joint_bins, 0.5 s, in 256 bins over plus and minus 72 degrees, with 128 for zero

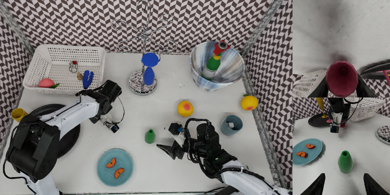R joints 25 66 16 19 -35 -17, 231 -93 97, 40 81 -43, 89 -46 -4, 71. L joints -28 109 74 -45 -26 107, 370 194 43, 33 32 -89, -73 69 -2, 47. Camera -12 4 851, 49 -4 -87, -2 -100 3

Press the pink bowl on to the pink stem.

122 131 121 154 115 136 192 128 125 134 120 128 128 7
